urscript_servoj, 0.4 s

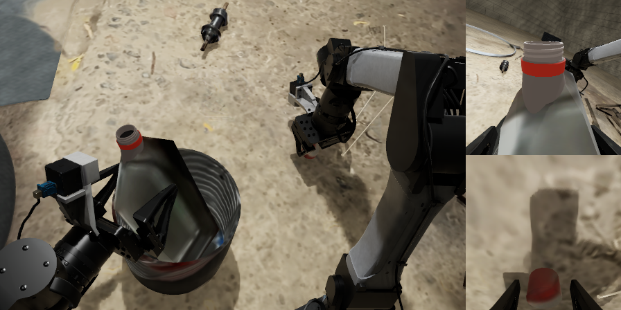R joints -23 110 68 -48 1 -22, 303 -440 19, -1 -1 -100, -2 -100 1, 54. L joints -57 92 34 58 -2 -23, 249 -69 215, 57 -82 -1, -76 -53 38, 95. Camera 0 -9 717, 42 -32 -85, -41 -90 14
servoj([-0.3998, 1.9120, 1.1785, -0.8424, 0.0120, -0.3867]) # right
rq_move(110) # right
servoj([-1.0016, 1.6098, 0.5858, 1.0111, -0.0348, -0.3992]) # left
rq_move(0) # left

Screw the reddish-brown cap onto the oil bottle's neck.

servoj([-0.3998, 1.9088, 1.1785, -0.8429, 0.0119, -0.3869]) # right
rq_move(120) # right
servoj([-1.0016, 1.6098, 0.5858, 1.0158, -0.0350, -0.3990]) # left
rq_move(11) # left
